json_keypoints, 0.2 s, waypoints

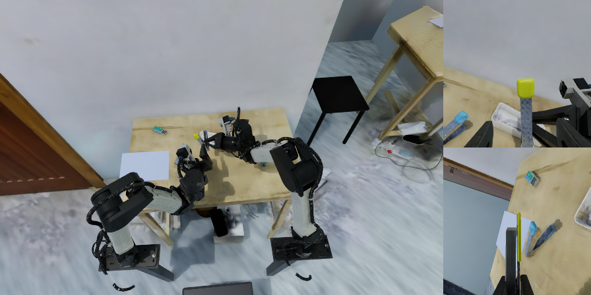R 416 16 122, 35 88 -31, 29 -42 -86, 11. L 343 55 182, 100 1 -1, 1 -92 40, 54. Camera -166 -30 959, 55 -1 -84, -5 -100 -2
{"right": {"points": [374.6, -89.8, 160.0, 411.7, 22.7, 135.6, 420.5, 9.9, 109.1]}, "left": {"points": [222.5, 54.0, 183.3, 342.9, 20.9, 197.1, 342.1, 89.1, 167.2]}}

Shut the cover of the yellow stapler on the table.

{"right": {"points": [375.6, -89.8, 157.8, 413.3, 20.6, 128.0, 418.9, 12.2, 110.7]}, "left": {"points": [237.9, 55.8, 186.6, 357.9, 20.9, 198.7, 357.8, 88.6, 168.9]}}
